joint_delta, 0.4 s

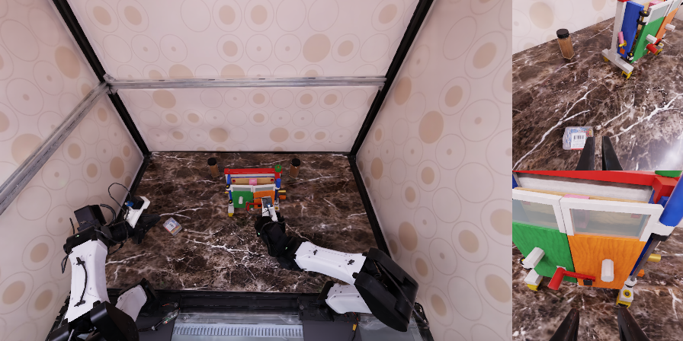R joints 53 74 31 11 39 18, 290 -94 145, 90 15 -41, 18 -98 4, 36. L joints 33 54 43 -53 56 59, 235 294 198, 67 -55 -50, -63 -78 0, 9. Camera -121 -72 885, 64 2 -77, 2 -100 -1

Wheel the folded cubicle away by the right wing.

R480526487592515495501 L500499501500500498500
